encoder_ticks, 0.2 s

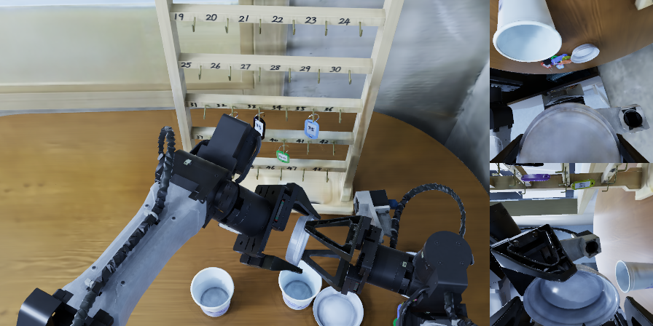R joints -2 91 28 61 -72 89, 322 -82 184, 35 94 -2, -3 -1 -100, 93. L joints -26 110 95 -55 48 -98, 324 -71 183, -13 -76 -63, 91 -35 23, 79. Camera -2 -2 947, 51 2 -86, 1 -100 -2
2023,3084,2367,2737,1229,3061,93,1749,3298,3124,1419,2592,931,79

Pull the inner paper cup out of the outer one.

1949,3023,2390,2493,1159,2901,93,1789,3297,3136,1359,2575,1075,75
